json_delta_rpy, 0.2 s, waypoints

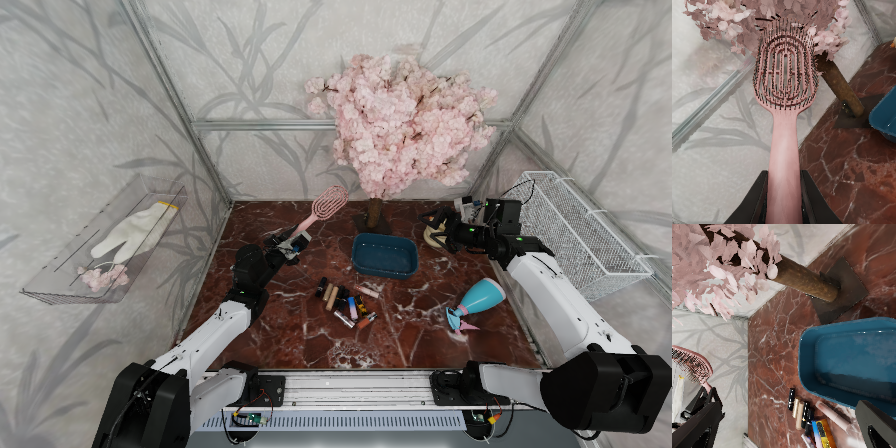R 373 -214 268, 63 61 -48, -5 -58 -81, 95. L 365 169 264, 87 -49 -3, -37 -63 -68, 26. Camera -54 58 797, 64 0 -77, 0 -100 0

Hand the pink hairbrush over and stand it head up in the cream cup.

{"right": {"position": {"x": -10.7, "y": 7.8, "z": 23.9}, "rotation": {"roll": 5.3, "pitch": 4.2, "yaw": 1.2}}, "left": {"position": {"x": -6.7, "y": -39.0, "z": 6.7}, "rotation": {"roll": 2.9, "pitch": -8.0, "yaw": -8.8}, "grip": 0.00}}
